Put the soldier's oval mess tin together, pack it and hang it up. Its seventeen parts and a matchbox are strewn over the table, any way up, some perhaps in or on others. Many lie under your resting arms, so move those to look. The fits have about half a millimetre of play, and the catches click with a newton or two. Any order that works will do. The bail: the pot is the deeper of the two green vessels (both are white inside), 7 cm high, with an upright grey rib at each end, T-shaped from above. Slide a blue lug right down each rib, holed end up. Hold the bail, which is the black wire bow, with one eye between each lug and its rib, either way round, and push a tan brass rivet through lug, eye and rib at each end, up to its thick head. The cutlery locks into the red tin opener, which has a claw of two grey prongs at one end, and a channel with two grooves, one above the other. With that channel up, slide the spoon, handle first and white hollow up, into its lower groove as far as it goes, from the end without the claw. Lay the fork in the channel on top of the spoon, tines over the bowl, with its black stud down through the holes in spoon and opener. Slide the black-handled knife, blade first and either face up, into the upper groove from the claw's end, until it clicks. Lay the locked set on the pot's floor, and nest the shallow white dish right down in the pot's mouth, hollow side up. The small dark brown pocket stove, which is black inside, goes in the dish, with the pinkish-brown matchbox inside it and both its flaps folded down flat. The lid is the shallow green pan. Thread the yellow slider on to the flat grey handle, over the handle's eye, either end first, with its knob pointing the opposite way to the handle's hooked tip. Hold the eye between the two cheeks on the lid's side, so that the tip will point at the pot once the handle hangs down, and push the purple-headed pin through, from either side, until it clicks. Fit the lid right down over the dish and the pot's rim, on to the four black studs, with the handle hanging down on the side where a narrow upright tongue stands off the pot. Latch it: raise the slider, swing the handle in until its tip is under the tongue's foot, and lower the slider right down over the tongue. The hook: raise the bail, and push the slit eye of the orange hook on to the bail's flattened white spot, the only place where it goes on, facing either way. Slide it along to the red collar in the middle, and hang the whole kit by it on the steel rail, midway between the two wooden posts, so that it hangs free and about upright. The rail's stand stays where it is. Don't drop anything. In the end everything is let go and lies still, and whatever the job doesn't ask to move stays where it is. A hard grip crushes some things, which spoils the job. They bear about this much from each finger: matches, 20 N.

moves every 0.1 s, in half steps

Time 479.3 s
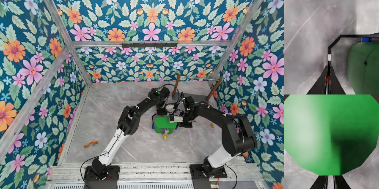C551 R565712347474596501502500600011 L544715373538593497499498400006

R488498503 L505502505
R494498501499500506490 L501504504
R500498502499500506490 L497504505
R499498502499498506490 L497504505
R498498500499498506490 L499504502
R496498499499498506490 L500506500
R496498499499498506490 L500504500
R496498499499498506490 L500504500
R496498499499498506490 L500504500
R496498499 L502504500
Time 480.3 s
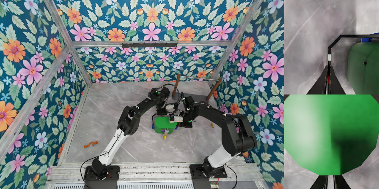C551 R565712347473596500502500600011 L544715373538592497498498400006

R496498499
R496498499
R496498499 L500504498
R496498499
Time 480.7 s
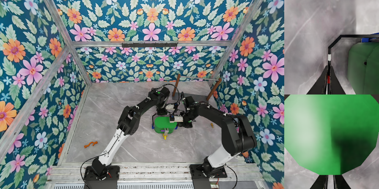C551 R565712347472596500502500600011 L544715373538592497498498400006

R496498499 L500504498
R496498499
hold
hold
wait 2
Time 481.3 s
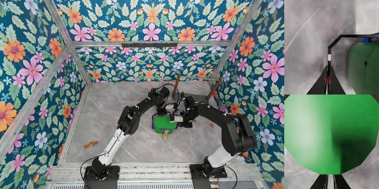C551 R565712347472596500502500600011 L544715373539592497498498400006

hold
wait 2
R500500502502500500514
R500500502502500500509
R500500502502500500507
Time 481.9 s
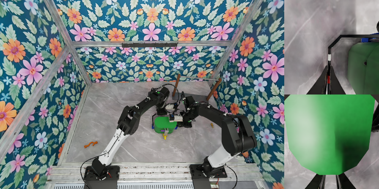C551 R564711347468595500502500600022 L544715373539592497498497400006

R512504499501502494500
R514504499500502492500
R514504499500502492500
R514504499500502492500
R514504499500502492500
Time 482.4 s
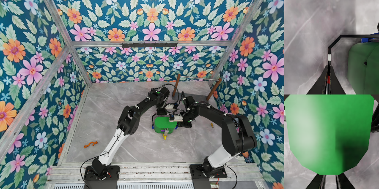C551 R563711347468595500502500600020 L544715373539592497498497400006

R512504497500500492500
R508504498501500494500
R506504499
hold
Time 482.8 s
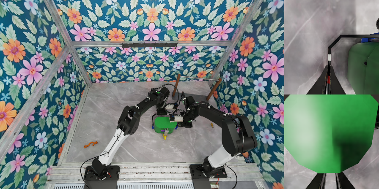C551 R565712347471596501502499600020 L544715373539592496498497400006

hold
hold
hold
R504474499 L499512496486498501495
R510452498 L499522494475498500495
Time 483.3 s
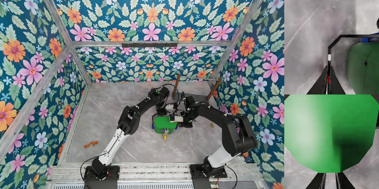C551 R565711347472596501502499600020 L544716373539592494498494400006

R508452500 L499522494475498500495
R509446504 L499512496485500499495
R510452500
R509454496 L497496503
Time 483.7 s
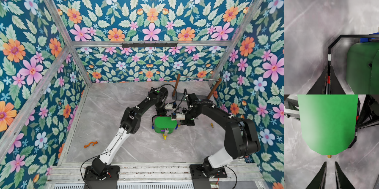C551 R567704348472596503503498600020 L544719372540590485498484401006

R507456496 L497496505
R505460495 L499496504
R505466497 L499496506
R503470497 L497496507
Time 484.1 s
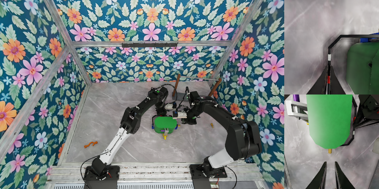C551 R568700347472596502502498600020 L544719372540590485498484401006

R504470499 L497496507
R502470500 L497498505
R502470501 L499498504
R500476500 L499498504
